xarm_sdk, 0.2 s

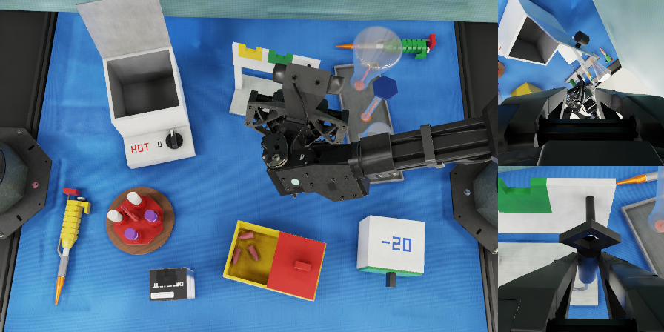R 140 -81 146, 83 -17 -54, -20 -98 1, 14. L 228 283 325, 4 -71 -70, 75 -44 49, 32. Camera -180 4 819, 27 0 -96, 3 -100 1
right.set_servo_cartesian([140.2, -81.0, 145.6, 179.4, -57.6, -10.9])
right.set_gripper_position(181)
left.set_servo_cartesian([227.9, 283.1, 325.5, 145.0, 31.0, 39.8])
left.set_gripper_position(406)

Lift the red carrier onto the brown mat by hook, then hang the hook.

right.set_servo_cartesian([145.9, -82.2, 144.5, 179.6, -57.5, -11.3])
right.set_gripper_position(0)
left.set_servo_cartesian([227.9, 283.1, 325.4, 145.2, 31.0, 39.9])
left.set_gripper_position(418)
